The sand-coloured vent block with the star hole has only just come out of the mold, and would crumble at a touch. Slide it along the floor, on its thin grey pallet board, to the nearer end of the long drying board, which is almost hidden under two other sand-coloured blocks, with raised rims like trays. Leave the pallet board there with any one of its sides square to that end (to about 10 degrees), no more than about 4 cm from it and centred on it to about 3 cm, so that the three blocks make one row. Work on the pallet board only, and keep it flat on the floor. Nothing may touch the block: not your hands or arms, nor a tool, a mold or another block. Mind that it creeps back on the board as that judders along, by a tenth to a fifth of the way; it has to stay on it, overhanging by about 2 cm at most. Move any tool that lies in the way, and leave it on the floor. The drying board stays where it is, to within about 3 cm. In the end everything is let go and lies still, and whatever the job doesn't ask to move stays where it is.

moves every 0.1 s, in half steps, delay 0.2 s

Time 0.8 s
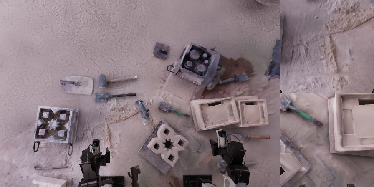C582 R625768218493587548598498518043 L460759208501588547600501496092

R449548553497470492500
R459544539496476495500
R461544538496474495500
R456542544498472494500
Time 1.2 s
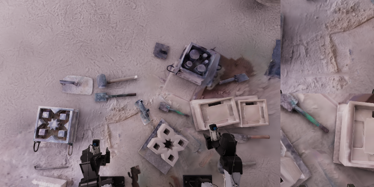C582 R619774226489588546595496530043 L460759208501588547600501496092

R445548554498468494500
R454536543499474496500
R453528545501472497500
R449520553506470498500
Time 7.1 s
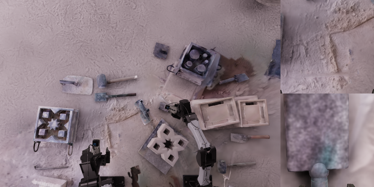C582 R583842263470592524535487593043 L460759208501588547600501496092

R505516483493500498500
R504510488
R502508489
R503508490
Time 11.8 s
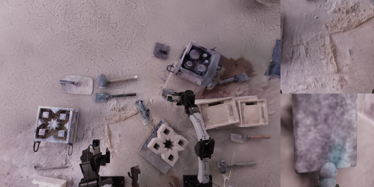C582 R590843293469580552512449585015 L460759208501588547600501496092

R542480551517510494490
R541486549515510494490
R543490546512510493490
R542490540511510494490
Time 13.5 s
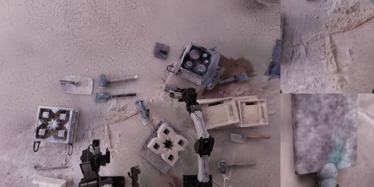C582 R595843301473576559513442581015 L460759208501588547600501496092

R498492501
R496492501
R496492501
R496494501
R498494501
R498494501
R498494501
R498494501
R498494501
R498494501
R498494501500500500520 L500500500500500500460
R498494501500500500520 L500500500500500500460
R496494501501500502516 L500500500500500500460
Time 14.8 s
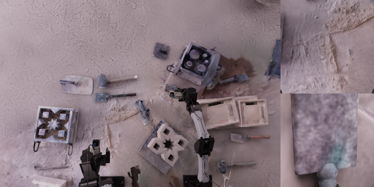C582 R596843301474576559513442580017 L460759208501588547600501496082

R486504492496496506500 L500500500500500500460
R484504491496494506500 L500500500500500500460
R484504491496496506500 L500500500500500500478
R486504492496496506500
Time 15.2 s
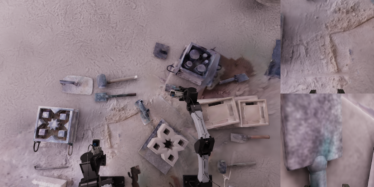C582 R598842303477576562513440579033 L460759208501588547600501496014

R486504492498496505500
R486502492498496505500
R486504492498496505500
R489504493497496503500
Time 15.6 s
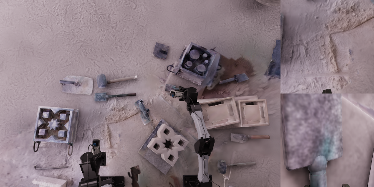C582 R598842303477576561514440579034 L460759208501588547600501496000

R489504493
R495476481 L512510491502504499500
R499450468 L522520485504506499500
R506426459 L530526478506510498500
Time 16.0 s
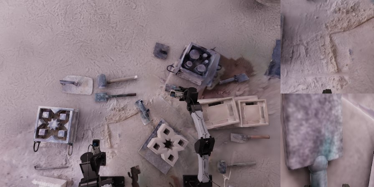C582 R598842302476576561514441579034 L460759207501588547600501496000

R507420478 L527514481506508498500
R503398480511506502500 L529516481506508498500
R499386473516510503500 L534520483508510497500
R495378463516514503500 L539528477505510496500
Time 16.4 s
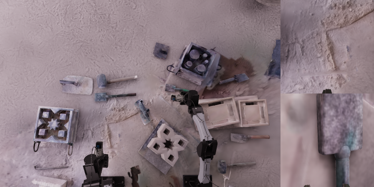C582 R598840293475580555513447584034 L463764204503588547600501492000

R495390481518514502500 L530518483505508496500
R489398476518516502500 L528518483505506496500
R478408463515518501500 L532522484507508495500
R472412448511522502500 L537526478506510493500
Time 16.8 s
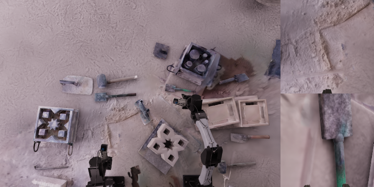C582 R599829286476578557519446582034 L468768201506587549599501486000

R476414468515518501500 L528518483504506494500
R480408469516520503500 L528518483504506494500
R484410463516524503500 L532522484504508494500
R481410449514526503500 L537528478504508494500
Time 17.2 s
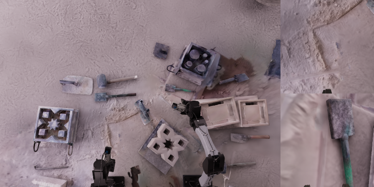C582 R595823276479578558526447581034 L472772198509586551598501481000

R481414466516520503500 L530520483505506496500
R482416464518522502500 L528520483505506496500
R487424454516524503500 L528524483505506496500
R485426442514526503500 L531528480505506496500
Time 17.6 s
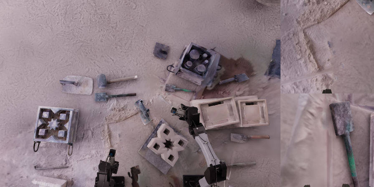C582 R592815267482578561534447578034 L478776195514584552597499475000

R486428461516522503500 L522522485
R487432458516524503500 L522522485504502499500
R491442446513526501500 L524524485504504499500
R488446432511526502500 L527530480504504499500
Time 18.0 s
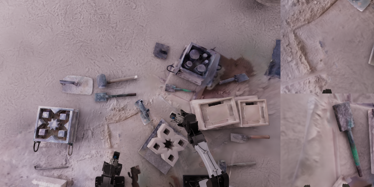C582 R589809257486576563541446574034 L483780191518583553595498470000

R490446450514522503500 L518522485
R495448451514524503500 L520522486504500499500
R496456442514526503500 L523524487506502498500
R493460428512528504500 L527530481505504496500
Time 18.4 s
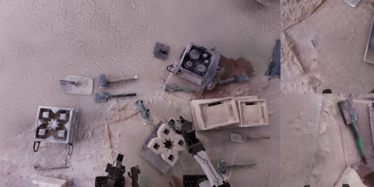C582 R586805245491576565548446569034 L488784188521582553594499465000

R493458447514524503500 L516522486
R497458450515526505500 L519522487503500497500
R498464443514528503500 L523522487506502498500
R495466427512528504500 L527530481504504499500
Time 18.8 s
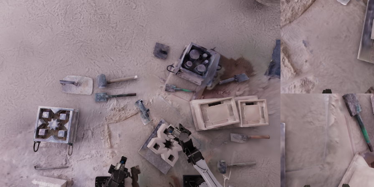C582 R584803234495575566555447565034 L492788185525580554592498460000

R497462450515524505500 L517522487
R497462452517526506500 L517522489506498498500
R498466443517528506500 L521524488508500497500
R493468428515530507500 L524530483506502498500
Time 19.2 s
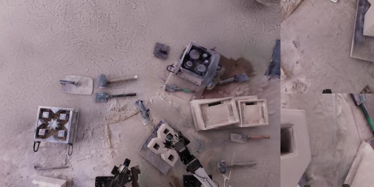C582 R582802221500576565560448560034 L497792181529579554589498455000

R497464452517526506500 L516522490
R498462454521528509500 L516522492506498498500
R497466446518530508500 L520522491507500495500
R492466433518530508500 L524528485505502496500
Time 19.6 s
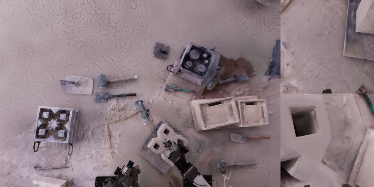C582 R580801209505576565566448555034 L501797178532578554587499451000

R492464456521528511500 L517522489
R487458460525528516500 L517522489506498498500
R485456452523530517500 L522524490508500497500
R476456441524530519500 L525530487508502497500
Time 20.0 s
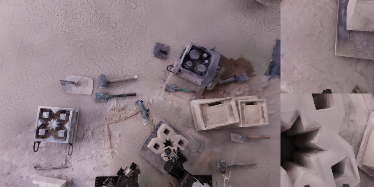C582 R580802196513576563569447550034 L506801175535577553584498446000

R470452466525526523500 L515522494
R462462467526528525500 L515524494504498499500
R463472456524528519500 L521528494506500498500
R455476442522528520500 L526536490504502500500
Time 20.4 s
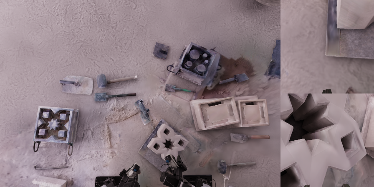C582 R579801184518575563574447542034 L510805172539575554582499442000

R456476461523524523500 L517530494503500501500
R449480461523524528500 L515528494504500500500
R447486454520524525500 L518528496506502500500
R440494441517524524500 L519532493504502500500
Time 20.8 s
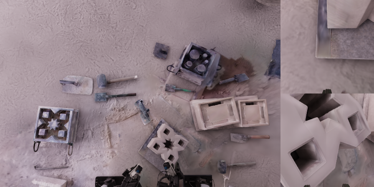C582 R576801174525573563578446532034 L515809170542573553579498439000

R447498454515522524500 L512526498
R446502452513522525500 L514526497504500500500
R443506444513522523500 L518528498506502500500
R435512434513520523500 L519534495505504502500
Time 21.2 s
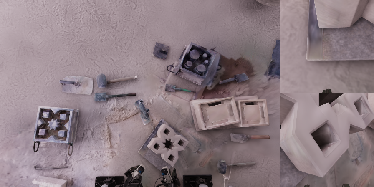C582 R571802164530571564582447521034 L519813169545572553577499437000

R445512448510518522500 L510528498
R451524454510520522500 L512528498505504502500
R451536454509522520500 L518530498506504500500
R448550447509522518500 L521538494505506502500
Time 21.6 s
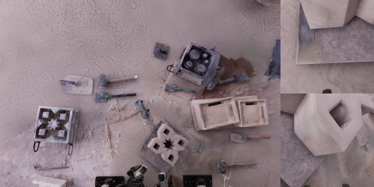C582 R566805154533571563586450511034 L523817168547571553575499434000

R460564459508522516500 L519542495506508504500
R467568474506520517500 L520540497506508504500
R471566485506518517500 L518538496507508506500
R478544493507510512500 L509528497507506506500
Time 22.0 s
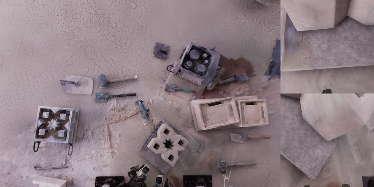C582 R562814147538571560588453499034 L528822167550569552573498431000

R484538497508506510500 L505524496506506504500
R485536501507504508500 L506520498505506502500
R488540502507504506500 L506520498506504504500
R489536504508502504500 L504520499506504504500
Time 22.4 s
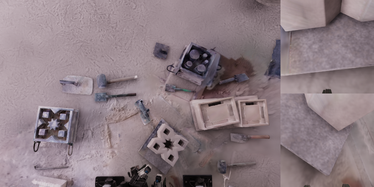C582 R560822145540572557590457491034 L531826166552568551570499429000

R489530504508502504500 L504516499506504504500
R489526504507500506500 L500514500504504505500
R487524505507500506500 L500512500504504505500
R489522506506498504500 L502512499
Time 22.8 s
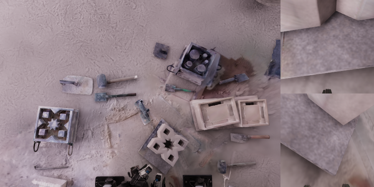C582 R560827145541572556590458488034 L532829166553568551569500427000

R488524507508500504500 L502514499
R489520506508498504500 L501512497
R488514507506498504500 L499508498
R488508507506496504500 L497504499
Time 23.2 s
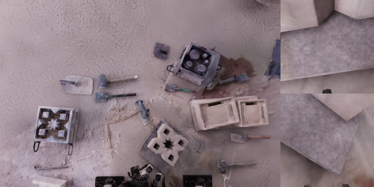C582 R560830145542572555590459486034 L533830166553568551568501427000

R488506507506496504500
R486506507506496504500
R486506507506496504500
R490504508505496502500
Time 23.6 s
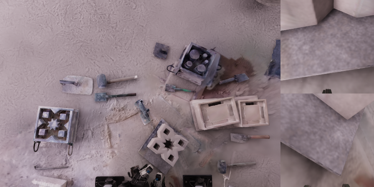C582 R560831144542573555590459486034 L533830166553568550568502427000

R490502508505496502500
R492498507505496502500
R495498504
R496500501
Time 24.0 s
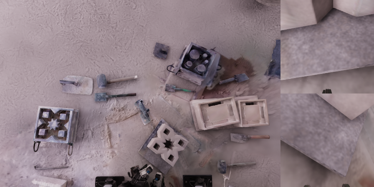C582 R559832145540572556591460486034 L533831166553568551568502426000

hold
hold
hold
R501506497503498501466 L509508497503500490500
